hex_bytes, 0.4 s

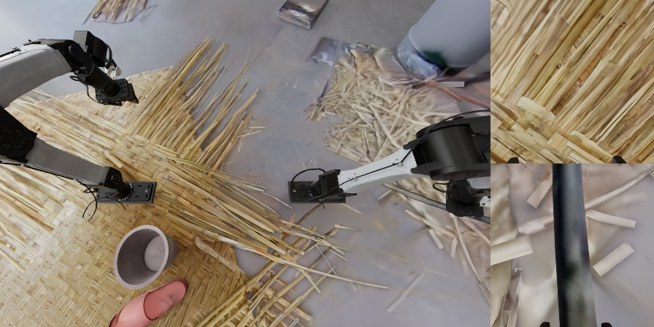R 716 584 57, 57 76 -32, -42 -6 -90, 32. L -455 525 455, -6 97 24, 98 1 20, 59. Camera 746, 0 93 36, 100 0 0

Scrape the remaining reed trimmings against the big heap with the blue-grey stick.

7FC7FE7FF8007F080DFFF8008008008008008005E5
